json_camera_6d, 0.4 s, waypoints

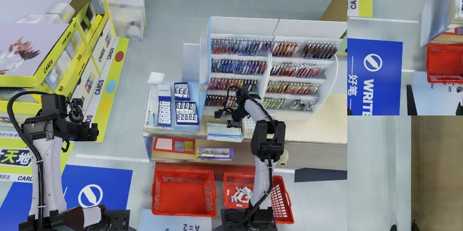R 302 54 1092, -22 49 84, 10 -85 52, 11. L -338 65 751, 1 14 99, 100 1 -1, 92. Camera 955, 0 -56 -83
{"right": {"position": [0.302, 0.054, 1.092], "rotation": [-0.971, -0.196, -0.140, 0.097, -0.849, 0.520], "gripper": 0.011}, "left": {"position": [-0.338, 0.065, 0.751], "rotation": [0.011, -0.990, 0.141, 1.000, 0.010, -0.009], "gripper": 0.092}}

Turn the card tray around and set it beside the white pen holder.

{"right": {"position": [0.302, 0.048, 1.087], "rotation": [-0.971, -0.194, -0.142, 0.097, -0.857, 0.506], "gripper": 0.011}, "left": {"position": [-0.338, 0.065, 0.751], "rotation": [0.011, -0.990, 0.140, 1.000, 0.010, -0.010], "gripper": 0.092}}
